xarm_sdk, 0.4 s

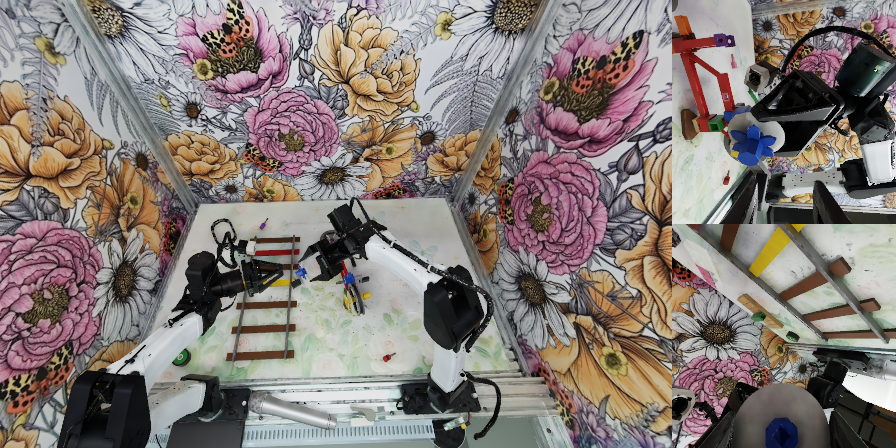R 302 47 196, -11 78 -61, -73 -48 -49, 59. L 276 121 236, 33 -94 -11, -9 -15 99, 35. Camera -98 -26 885, 63 -1 -77, -3 -100 0
right.set_servo_cartesian([301.6, 47.0, 195.6, -141.5, 38.5, -30.3])
right.set_gripper_position(536)
left.set_servo_cartesian([276.0, 121.2, 235.7, 96.4, -7.4, 18.6])
left.set_gripper_position(322)

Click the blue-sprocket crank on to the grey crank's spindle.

right.set_servo_cartesian([299.4, 50.8, 218.3, -135.7, 39.3, -25.7])
right.set_gripper_position(162)
left.set_servo_cartesian([266.9, 120.8, 227.3, 97.7, -8.3, 19.3])
left.set_gripper_position(314)
